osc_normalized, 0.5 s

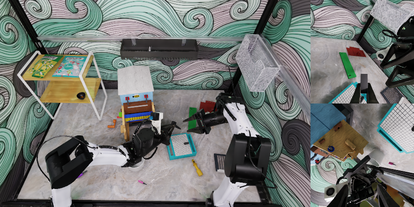R 324 -208 202, 9 82 -57, -68 -37 -63, 44. L 327 -138 191, 70 -71 -12, -58 -66 47, 9. Camera -124 -68 885, 65 1 -76, 1 -100 0

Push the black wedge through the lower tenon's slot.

[0.034, 0.072, 0.070, -0.078, -0.450, 0.339, 0.03, 0.043, 0.052, 0.056, 0.308, -0.380, -0.172, 1.00]
